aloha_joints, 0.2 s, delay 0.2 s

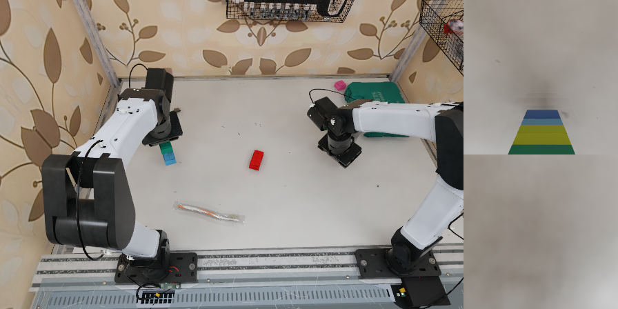R joints 27 101 63 -48 25 79, 311 -221 56, 25 -34 -91, -79 -61 2, 58. L joints -5 79 61 -48 -10 -22, 319 305 150, 40 14 -90, 33 -94 0, 31. Camera -175 122 748, 58 -1 -81, -2 -100 0
[-0.087, 1.373, 1.065, -0.846, -0.179, -0.390, 0.33, 0.478, 1.760, 1.093, -0.839, 0.442, 1.379, 0.62]

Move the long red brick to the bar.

[-0.087, 1.373, 1.065, -0.846, -0.179, -0.390, 0.00, 0.475, 1.730, 1.081, -0.833, 0.448, 1.369, 0.63]
